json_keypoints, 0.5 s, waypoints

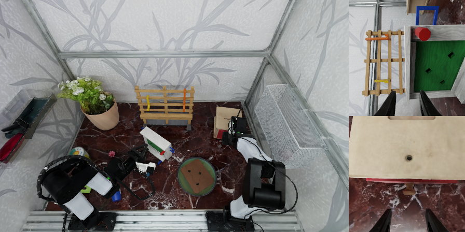R 382 -360 95, 54 -8 -84, -14 -99 0, 44. L 301 85 136, 81 -59 -6, -5 3 -100, 30. Camera -111 -71 898, 63 1 -78, 0 -100 -1
{"right": {"points": [317.1, -350.5, 194.9, 387.0, -328.2, 94.7, 377.8, -391.1, 94.5]}, "left": {"points": [204.4, 155.4, 142.1, 300.1, 85.6, 110.3, 302.4, 84.1, 160.7]}}

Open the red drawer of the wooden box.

{"right": {"points": [340.9, -353.2, 164.4, 413.6, -332.2, 65.9, 403.1, -395.5, 65.6]}, "left": {"points": [238.0, 140.2, 135.7, 333.2, 67.6, 109.1, 333.6, 67.1, 158.9]}}
